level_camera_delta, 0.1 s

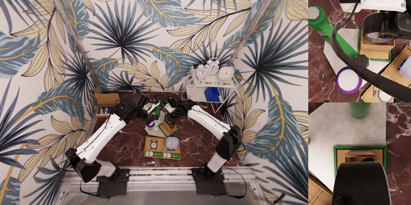R 138 715 426, -18 94 28, 82 -1 57, 42. L -7 602 374, 47 79 40, 64 0 -77, 61. Camera 887, 2 79 62, 100 -3 0

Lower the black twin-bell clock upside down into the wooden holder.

R502512500500501500487 L500500500500500500499
